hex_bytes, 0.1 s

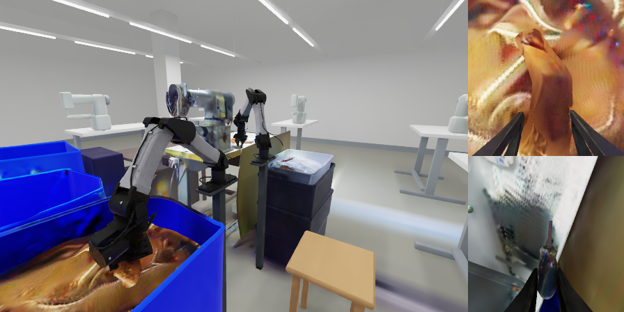R 48 348 1603, -4 96 27, 95 12 -29, 27. L -324 466 526, -42 85 33, 72 9 69, 67. Camera 369, 0 26 97, 100 0 0

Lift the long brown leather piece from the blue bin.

800800800800800800FFF800800800800800800B5C
